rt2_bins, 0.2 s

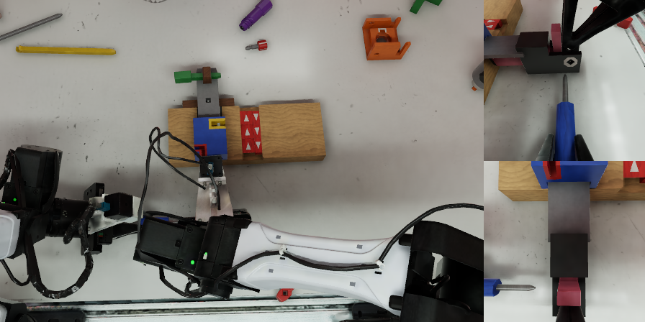R 159 6 48, 44 2 -90, 5 -100 0, 0. L 165 119 25, 2 -87 -49, -100 -1 -1, 16. Camera 0 0 854, 31 -5 -95, -3 -100 4

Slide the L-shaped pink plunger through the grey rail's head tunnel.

0 123 127 136 127 128 128 255 128 128 128 128 128 128 255
